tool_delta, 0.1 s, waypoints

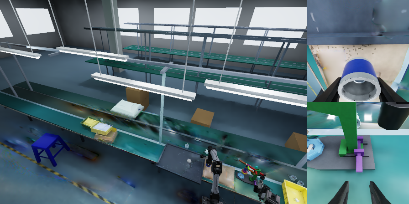R 1180 1701 852, 32 57 75, 92 0 -39, 37. L 708 1656 1123, 2 100 -5, 45 3 89, 60. Camera 1754, 0 54 84, 100 0 0

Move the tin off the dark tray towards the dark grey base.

R500501500501500501501 L471507477494504519459
